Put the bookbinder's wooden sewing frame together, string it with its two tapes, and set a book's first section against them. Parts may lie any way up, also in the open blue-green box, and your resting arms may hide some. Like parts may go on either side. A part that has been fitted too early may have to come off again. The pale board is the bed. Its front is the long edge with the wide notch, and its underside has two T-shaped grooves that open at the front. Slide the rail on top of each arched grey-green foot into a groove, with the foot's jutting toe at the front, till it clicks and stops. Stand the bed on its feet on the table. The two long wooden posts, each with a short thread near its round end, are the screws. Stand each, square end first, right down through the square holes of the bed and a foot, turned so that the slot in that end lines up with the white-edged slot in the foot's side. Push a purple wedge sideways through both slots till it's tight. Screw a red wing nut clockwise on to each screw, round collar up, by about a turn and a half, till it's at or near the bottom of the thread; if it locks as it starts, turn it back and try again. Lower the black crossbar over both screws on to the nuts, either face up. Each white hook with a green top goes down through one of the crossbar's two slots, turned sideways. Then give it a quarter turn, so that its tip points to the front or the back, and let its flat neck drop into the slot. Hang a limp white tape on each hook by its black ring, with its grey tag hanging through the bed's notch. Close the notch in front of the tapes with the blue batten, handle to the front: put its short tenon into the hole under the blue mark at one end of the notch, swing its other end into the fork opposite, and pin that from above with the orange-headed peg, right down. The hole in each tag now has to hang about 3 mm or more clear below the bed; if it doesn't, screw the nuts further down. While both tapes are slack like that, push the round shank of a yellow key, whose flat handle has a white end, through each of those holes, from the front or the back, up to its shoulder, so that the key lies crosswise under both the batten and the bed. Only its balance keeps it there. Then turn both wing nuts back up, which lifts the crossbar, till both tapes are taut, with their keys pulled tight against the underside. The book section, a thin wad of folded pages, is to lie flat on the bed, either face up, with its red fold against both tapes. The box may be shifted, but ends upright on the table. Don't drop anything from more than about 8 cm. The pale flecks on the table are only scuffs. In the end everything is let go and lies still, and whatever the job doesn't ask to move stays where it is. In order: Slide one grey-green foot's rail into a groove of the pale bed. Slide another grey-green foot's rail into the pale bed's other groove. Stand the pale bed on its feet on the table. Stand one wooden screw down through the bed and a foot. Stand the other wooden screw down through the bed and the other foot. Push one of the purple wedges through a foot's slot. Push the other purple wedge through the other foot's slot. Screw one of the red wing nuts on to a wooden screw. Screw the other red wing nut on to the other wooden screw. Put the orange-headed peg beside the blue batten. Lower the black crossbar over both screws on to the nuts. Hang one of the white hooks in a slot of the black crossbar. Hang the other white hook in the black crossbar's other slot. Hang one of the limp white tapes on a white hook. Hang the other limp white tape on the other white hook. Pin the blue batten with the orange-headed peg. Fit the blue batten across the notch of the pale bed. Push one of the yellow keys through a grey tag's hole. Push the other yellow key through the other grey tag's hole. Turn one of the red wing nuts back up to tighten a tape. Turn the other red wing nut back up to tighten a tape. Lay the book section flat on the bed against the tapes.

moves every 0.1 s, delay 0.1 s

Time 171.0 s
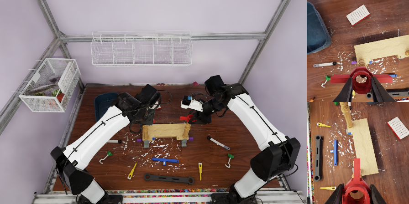C551 R542663358444582507518503598038 L492657355507588546598502482030

R496489496505498504490 L501498499506498497490
R496487496504498504490 L500494501506498497490
R497486496504498504490 L500491501506498497490
R497486496504498504490 L499488500505498497490
R497486496504498504490 L499488499505498498490
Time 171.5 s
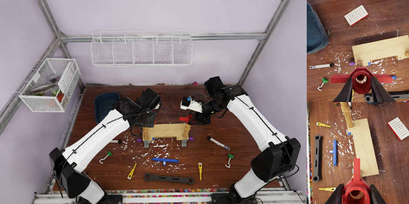C551 R542663358443582508517503599038 L493660355508588548598501482030

R497487496503499503490 L498488499504499498490
R498491497502499503490 L498488499504499498490
R498495498 L498490499504499499490
R498498500 L499493500503499499490
R499500500 L500497500
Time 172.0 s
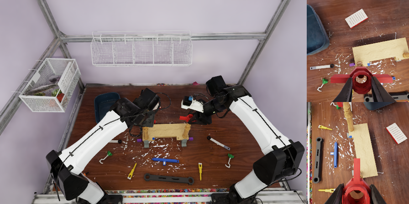C551 R541660357440580509516500599038 L493657355509585551599500483030

hold
hold
hold
R500502501501500499490 L500503501501500500490
R500505502501500498490 L500505501502500499490
R501505502 L500505501
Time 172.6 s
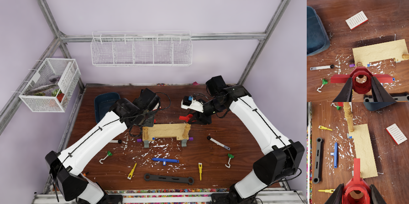C551 R541660357440579510515500599038 L493657355509585552599500484030

R502505501 L500502500
R503505501
R503505501
R503505501
R503505501
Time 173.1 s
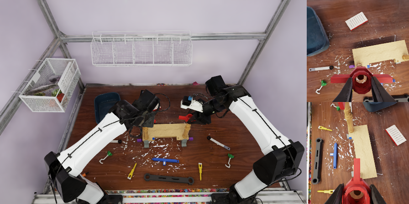C551 R540660357440579510515499599038 L493658356510584553599499484030

R503505501
R503505501
R503504501
R502503501
R501502501
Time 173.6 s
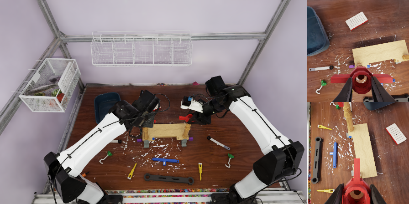C551 R541661357441580510515499599038 L493658355510584553599499484030

hold
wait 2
R500502500 L501502500
R500503500 L501503499
R500504500 L501504500
R499504500 L500504500
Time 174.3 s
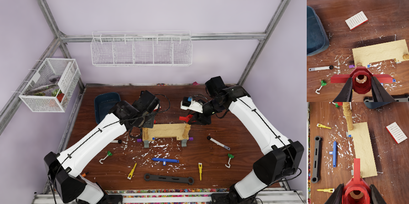C551 R541662357442581510516499599038 L493659355510584553599499483030

R499504501 L500503501
R499503501 L500503501
R499503501 L501503502
R499503501 L500504502
L500503501
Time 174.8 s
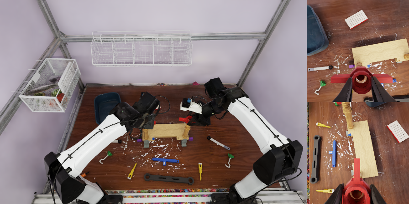C551 R541664357442581509516500599038 L493660355510584553599499483030

hold
R499497500
R499497499
R500497499
R500497499
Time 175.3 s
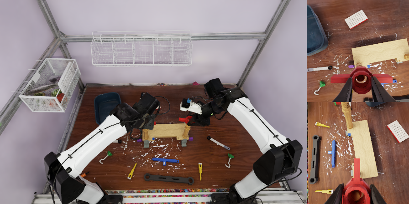C551 R541665358442581510516499599038 L493661355510584553599499483030

R500498499
R500498499
R500498499
R500498499
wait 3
R500503500 L500503500
R500505500 L500506500
R500507500 L500507500
R500507501 L500507500
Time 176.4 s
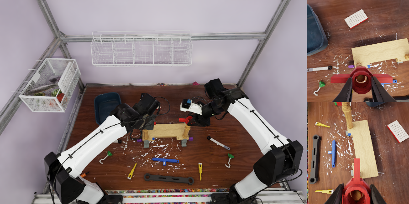C551 R541666357442581509516500599038 L493662355509585553599499483030

R499507501 L501507501
R499506502 L501505501
R499506502 L501506501
R499506502 L501506502
R499505502 L501506501
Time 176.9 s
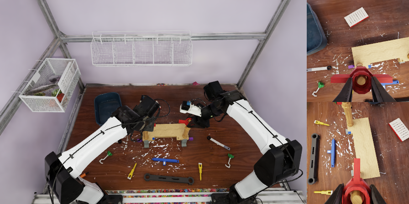C551 R541669357442581509516500599038 L493665355509584553599499483030

R499506502 L501506502
R499506502 L501506501
R499506502 L501506501
R499506502 L501506501
R499507502 L501507502
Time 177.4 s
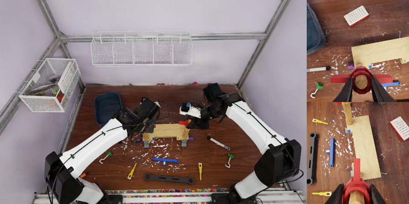C551 R541671357442581510516500599038 L493668355510584553599499483030

R499506501 L501507501500500500490
R499503501 L501506501
R499502501 L501504501
R499502501 L501503500
R499502501 L501503500
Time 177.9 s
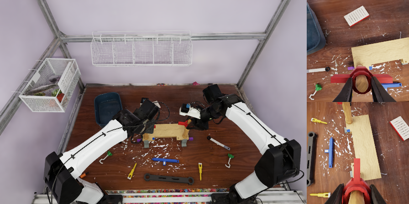C551 R541672357442580510516499599038 L493669355509584554599499484030

L501502500
L501502500
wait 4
R500500500 L500500500
hold
hold
hold
R500500500500506500490 L500500501500506500490
R500501501500512500490 L499500501500511500490
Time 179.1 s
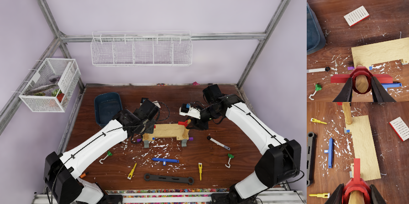C551 R541672357441580511516499599038 L493669355510584553599499483030

R501501501500517499490 L500500501500516500490
R501501502499519499490 L500499500501519500490
R501501503498521499490 L501499500501521500490
R501501502498522499490 L501499500501522501490
R502501502498522499490 L502500500501522501490
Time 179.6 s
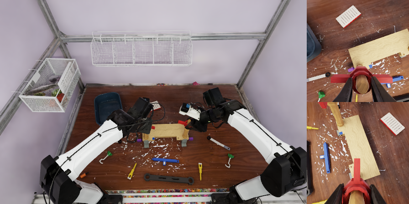C551 R541673358445580524536497593038 L492669355521584549593498463030

R502501503498523500490 L502500499501522501490
R502501503498523500490 L502500499502522500490
R502501503498523500490 L502500499502523500490
R503501503498523500490 L503500499502523500490
R503502503498523500490 L503500499501523501490
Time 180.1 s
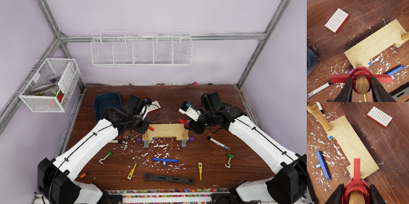C551 R541673358453580536558497582038 L492670355533584543581498441030

R503502503499517500490 L503500499501517500490
R503501502499511500490 L503500498501511500490
R503501502499507500490 L503500499501506500490
R502501502499504500490 L502500499500503500490
R502501502500503499490
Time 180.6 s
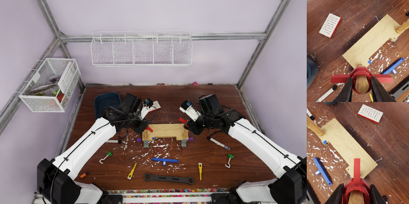C551 R541673358457580541568499574038 L492670355538584539573500431030

R502501502
R502501501
R502501501
R502501501
R502501501
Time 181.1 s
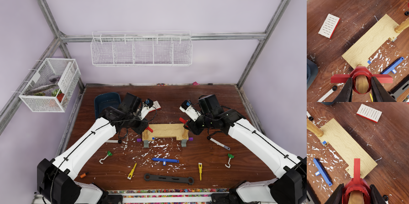C551 R541673358458581541569499573038 L492670355538584539572499431030

hold
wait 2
R501501500500500500514 L500499500500500500514
R501501500500500500512 L500499500500500500512
R500500500500500500509 L500499500500500500509
R499496502
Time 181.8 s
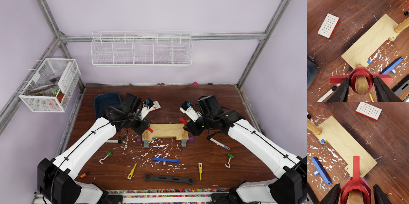C551 R542674358459581541569498572049 L492670355539584538572499430042

R498495502
R498495502
R501484500 L496489498
R505474498500500501500 L493480495
R507463495497501499494 L482474488499499501495
R510458492494503497494 L472473480498499502495
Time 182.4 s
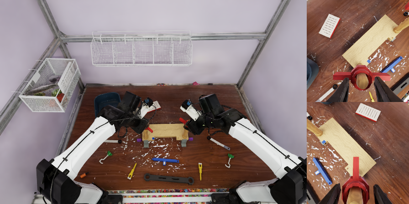C551 R542668358459581542569498572046 L491666355538584538572499431040

R514459486489504495490 L462481473492497507485
R518467482484506492493 L458486469488495510487
R519477474480508489487 L464497474481494515476
R519483468477508487491 L468508478476492520483
R510500471476509484485 L486520492475492521484
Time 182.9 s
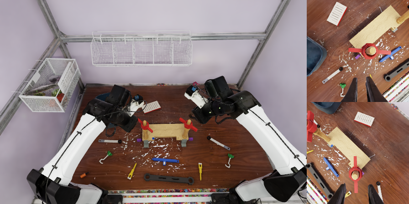C551 R545648356464585538574501567028 L479658349527592530577498436007

R500513476475510483489 L499528501476493521493
R488532486476510483487 L506525503483494516500
R484541495479511483492 L509518503490496511500
R481544499484511485493 L502507498495496507500
R478541500488510486500 L498500497498496505500
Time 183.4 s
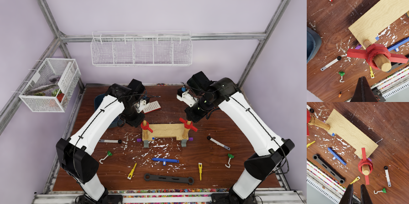C551 R538657354483597517580504560007 L482667353510599510580498440000

R482532500493508489493 L496499496499497504500
R486523500496507491500 L496501495499498504500
R495513500498505494500 L497502496499499503500
R499505500499504496500 L497502496499499503500
R502502501499503497500 L498502496
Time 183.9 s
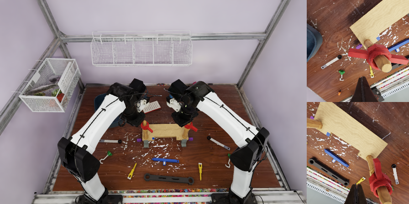C551 R532666354492599511584500555000 L482667353508599510581499442000

R502502500 L498501497
R502503499499501497500 L498501498
R503504498498500497500 L499501499
R502504498498500497500
R502503497
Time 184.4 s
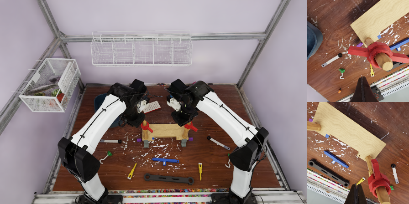C551 R532666355493599511584500554000 L481667352507599510582500443000

R501501498
R501499498
hold
hold
hold
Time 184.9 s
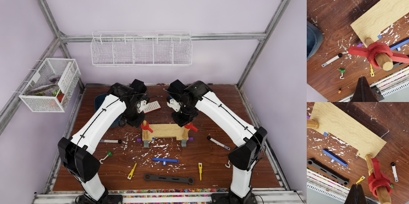C551 R532667354495599510584499554000 L481667352507599510582500443000

hold
R498509500 L499510501
R497519499 L498518502
R497521510 L498519510
R497513522502500503500 L500512519503500498500
R498502535504500504500 L505503530504500497500
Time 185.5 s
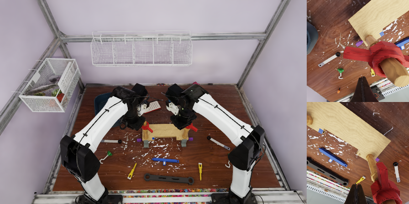C551 R532672354497600508584498554000 L481673352505600507582500443000

R502502540503500503500 L507503535503500498500
R511503537 L516500535503501498500
R519503530 L521497531503502498500
R527502519500497501500 L525495525503502498500
R531501513500497501500 L527496520
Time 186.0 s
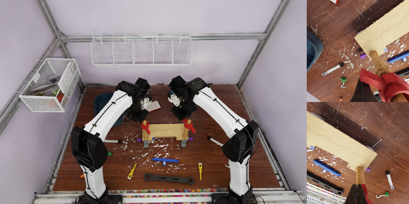C551 R537673368496599512586498551000 L486675365506599509582500443000

R532502502499497501500 L530497511
R532499493500496502500 L531498505
R529492484502496504500 L530498497
R525488480504496506500 L528498491
R518489475505496506500 L523498483
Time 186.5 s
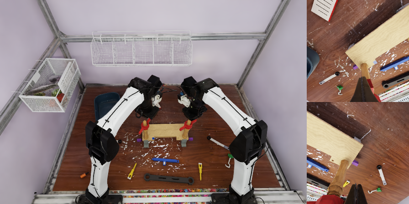C551 R550676365499600508585497552000 L498675366507599509580500441000

R512493472504497505500 L519498479
R504495470503497504500 L511499475
R499497470503498504500 L504497472501497499500
R490497470503498504500 L497490473504497498500
R484497470503499504500 L494486475506497496500
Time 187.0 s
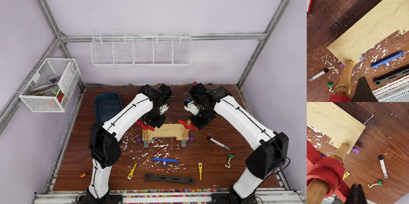C551 R554675352498600509584497555000 L503679354504600504580500441000

R477497477503501504500 L489487477506498496500
R473498482502502503500 L485490479505498497500
R470499491502503503500 L480492485504498497500
R468499498502503503500 L476493489504498497500
R468500511502504502500 L472493496504498497500
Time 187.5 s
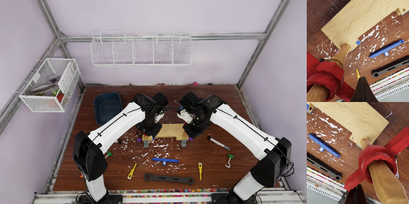C551 R542675344495599510582499557000 L496677343504600506581500442000

R469501519501504502500 L470493500504499497500
R475501527501504502500 L470493509504500497500
R482501530501503501500 L472494513503501497500
R489500531 L477494520503502497500
R494500532 L481495524503503498500
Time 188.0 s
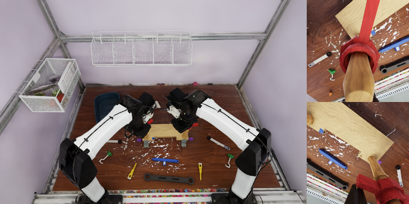C551 R531675354493599512584499555000 L484677346504600507584501445000

R504501533 L488495528503504498500
R511502533 L495495532503504497500
R520503528 L504496535502504497500
R525502524 L509497535502503497500
R531502514498497500500 L517496532502503498500
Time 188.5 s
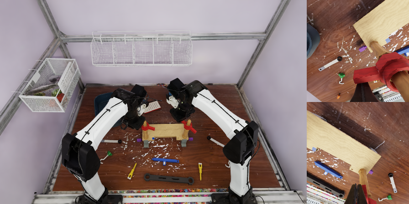C551 R535675367495599513586498551000 L481677358505599509583501444000

R533502508499497501500 L521496527501503498500
R534503497499497501500 L525496522
R532499489500496502500 L527497517
R527491483502496504500 L531497509
R523489480504496505500 L532498504
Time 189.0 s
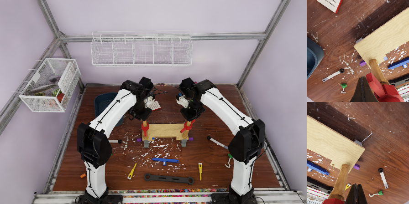C551 R549679366499600508586497551000 L490677367506599510581501442000

R517491474504496505500 L529498498
R511494471503497504500 L525498494
R504495481503497504500 L515498495
R501494496503498504500 L501494501
R499493506502499504500 L490492508501497499500
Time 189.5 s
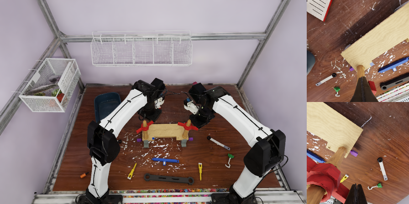C551 R555677358498600510585497552000 L500677365507599509580500441000

R498494507502499504500 L490492509501498498500
R498480505502499504500 L491481507503498497500
R499470502500498503500 L495468504505500496500
R500475500499499503500 L499470502505501497500
R502487496498499502500 L499478501503501498500
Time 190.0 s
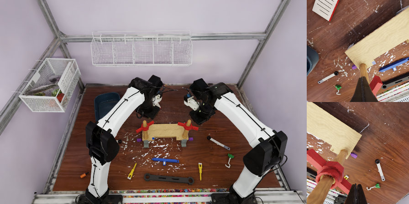C551 R553668361495599516585496553000 L497671367508599513582500443000

R504502492495499500500 L498490499
R503504494495499501500 L498494499
R501503496497499501500 L499495500
R501503498497499502500 L500495501
R500503499 L500495502
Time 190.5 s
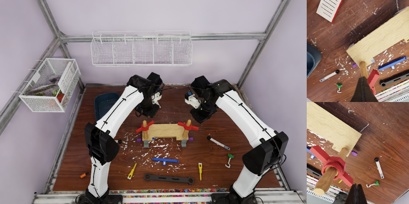C551 R554668359495599513585497553000 L497670366508599512582500443000

R500503499 L500497502
R499502499 L500499501
R499502499 L499500501
hold
hold
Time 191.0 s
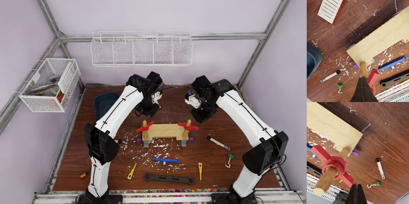C551 R554668359493599511584499554000 L497669367509599513582500442000

hold
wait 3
R511497494501498501514 L491503505500492498514
R522495489502496502506 L481505510500484497506
R530493477505491504506 L473508514501477497500
R532484469510487508500 L470505514503473496500
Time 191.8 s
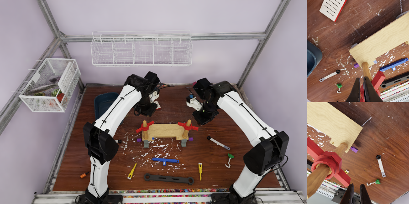C551 R560672356495600506584501555005 L492672370507599511587499452002

R514486461513481511510 L472500513505472494505
R497491460514476512508 L473497512506471494505
R480502465513476511509 L473498513506471494506
R470507470512476511506 L472501512505471494500
R464514468513476513510 L472503510505471494500
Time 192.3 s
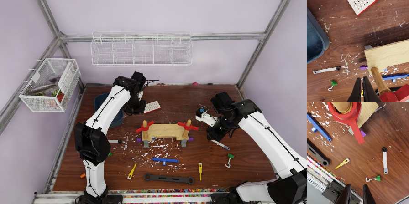C551 R563673337483598512568503574020 L480675374507599515599495484007

R462518463514476515508 L471504509505471494500
R465519461514476516510 L471503507506471494500
R467517463513477517506 L471502507506470493500
R467520468512478518510 L471503506507470493506
R465525468511478519508 L471503506507470493506
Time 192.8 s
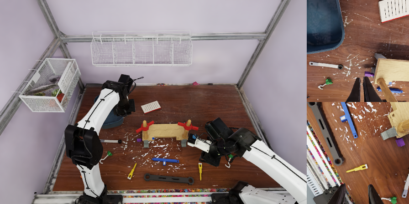C551 R553686317466593512541503591036 L467679377506598519597490520010

R455528473510479518507 L472504504506471494505
R445526480510481518500 L472505503506471494500
R440517494509486517500 L471506501506471494500
R440509504508492516500 L470506500507471494500
R442503508507497516500 L470505498507471494505
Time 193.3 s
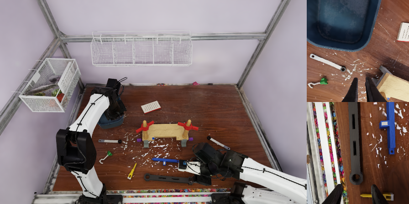C551 R539702306455589504514502599042 L454684377504597524584484552014

R443502505507498515500 L471505496507471494505
R453501502506499513500 L471506492506471495505
R461499503505501512500 L471508490506471495500
R472493506505503511500 L470508485505470496500
R480490507504503509500 L469508482503470497500
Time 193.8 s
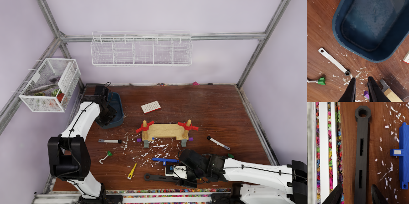C551 R525707304448586503508501600042 L442689372501596527559477577021

R486489507504503508500 L468508478502470498500
R489490506503503506500 L467508474500470500500
R491491506503503505500 L467510467498470501500
R492492505503502505500 L468510462496471502500
R493492504503502504500 L469511455494471503506
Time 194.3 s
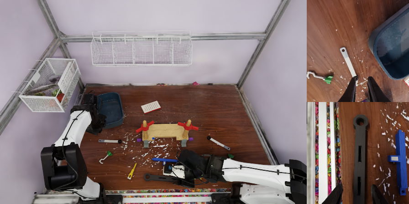C551 R523706305445584506509499600042 L429693362495597524527478594021

R494493503502501503500 L471511450493471504506
R497495502 L474512446491471505500
R498496502 L477512443491472505500
R499496501 L479513442490472505500
R499497501 L480513440490471505500
